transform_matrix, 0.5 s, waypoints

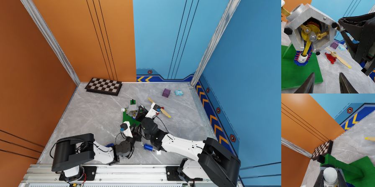R 323 -65 203, 97 22 -13, 6 -69 -72, 21. L 242 -36 125, 93 -37 -5, -30 -83 48, 43. Camera -54 -64 796, 64 1 -77, 0 -100 -1
right matrix: 0.247 0.057 0.967 0.323 -0.691 -0.689 0.217 -0.065 0.679 -0.722 -0.131 0.203; gripper: 0.021
left matrix: 0.220 -0.298 0.929 0.242 0.429 -0.826 -0.366 -0.036 0.876 0.479 -0.053 0.125; gripper: 0.043

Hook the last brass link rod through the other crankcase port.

right matrix: 0.248 0.060 0.967 0.320 -0.697 -0.682 0.221 -0.064 0.673 -0.729 -0.127 0.206; gripper: 0.000
left matrix: 0.219 -0.298 0.929 0.242 0.431 -0.825 -0.366 -0.036 0.875 0.481 -0.052 0.125; gripper: 0.044
